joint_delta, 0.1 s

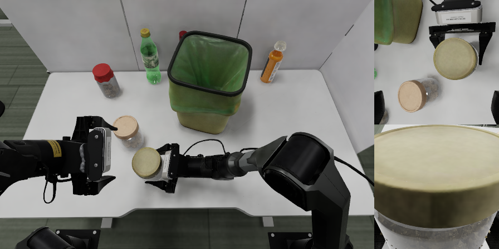R joints 49 123 -48 -42 -51 7, 224 112 76, 11 93 -36, 99 -8 10, 85. L joints -29 50 -52 -8 61 69, 186 173 278, 41 -39 -83, -90 1 -44, 99. Camera 0 -3 722, 50 2 -86, 1 -100 -1

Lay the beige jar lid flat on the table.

R454414657560442377459 L442610447485510649500
